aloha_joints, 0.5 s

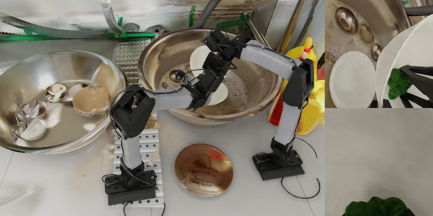R joints 36 100 100 -62 17 66, 368 -96 233, 53 3 -85, -47 -82 -33, 53. L joints -63 92 67 -7 -42 -88, 307 -33 231, 89 -24 -39, 23 -52 83, 7. Camera -436 254 944, 65 -11 -75, -16 -99 0
[-1.104, 1.604, 1.166, -0.126, -0.742, -1.543, 0.08, 0.633, 1.743, 1.744, -1.074, 0.305, 1.157, 0.57]

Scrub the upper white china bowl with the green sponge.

[-1.102, 1.608, 1.168, -0.092, -0.727, -1.554, 0.00, 0.698, 1.845, 1.855, -1.049, 0.190, 1.190, 0.54]
